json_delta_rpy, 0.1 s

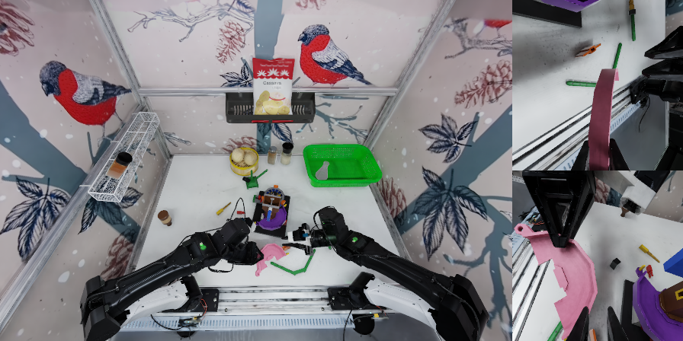R 157 -41 166, 8 90 -42, 97 2 23, 17. L 106 58 163, 9 -66 -75, -20 -74 64, 16. Camera -127 74 901, 65 -1 -76, -1 -100 1

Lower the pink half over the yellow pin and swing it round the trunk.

{"right": {"position": {"x": -0.3, "y": 0.0, "z": -0.1}, "rotation": {"roll": 0.1, "pitch": 0.3, "yaw": -0.2}, "grip": 0.17}, "left": {"grip": 0.00}}
